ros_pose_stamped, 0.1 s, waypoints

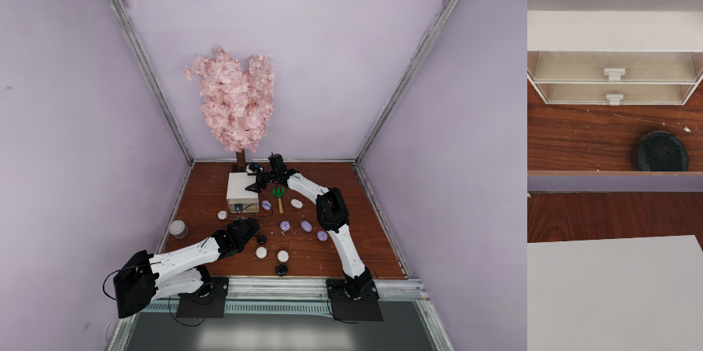R 446 140 160, 7 91 -41, 100 -6 3, 87. L 245 162 124, 80 5 -60, 6 -100 -1, 9. Camera -116 50 876, 64 2 -77, 1 -100 -1
right_pose: {position: {x: 0.4459, y: 0.1404, z: 0.1604}, orientation: {x: -0.604, y: -0.582, z: -0.406, w: 0.364}}
right_gripper: {position: 0.0874}
left_pose: {position: {x: 0.2451, y: 0.1622, z: 0.1240}, orientation: {x: -0.893, y: -0.023, z: -0.449, w: 0.015}}
left_gripper: {position: 0.0092}

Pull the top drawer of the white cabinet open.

right_pose: {position: {x: 0.4463, y: 0.1378, z: 0.1472}, orientation: {x: -0.617, y: -0.579, z: -0.396, w: 0.358}}
left_pose: {position: {x: 0.2151, y: 0.1668, z: 0.1240}, orientation: {x: -0.892, y: -0.020, z: -0.452, w: 0.013}}
left_gripper: {position: 0.0000}
